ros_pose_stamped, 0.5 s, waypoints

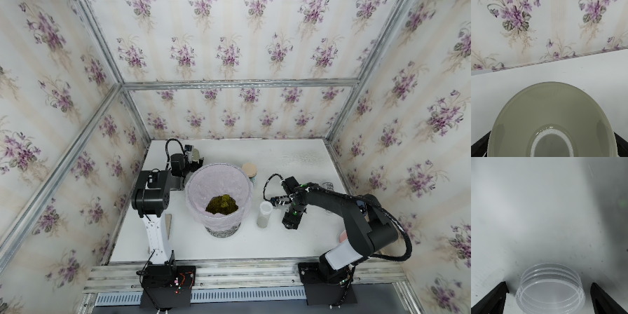R 221 -213 14, 0 1 -100, 87 -49 0, 81. L 548 261 73, 90 -23 -36, -25 -97 -1, 92. Camera -127 53 878, 64 -2 -77, -2 -100 0
right_pose: {position: {x: 0.2215, y: -0.2134, z: 0.0137}, orientation: {x: -0.863, y: -0.506, z: -0.001, w: 0.003}}
right_gripper: {position: 0.0812}
left_pose: {position: {x: 0.5476, y: 0.2608, z: 0.0732}, orientation: {x: 0.818, y: -0.105, z: 0.562, w: 0.068}}
left_gripper: {position: 0.0922}

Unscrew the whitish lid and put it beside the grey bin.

right_pose: {position: {x: 0.1961, y: -0.1697, z: 0.1667}, orientation: {x: -0.913, y: -0.368, z: -0.177, w: 0.026}}
right_gripper: {position: 0.0817}
left_pose: {position: {x: 0.4170, y: 0.3034, z: 0.1997}, orientation: {x: 0.789, y: 0.028, z: 0.582, w: 0.197}}
left_gripper: {position: 0.0930}
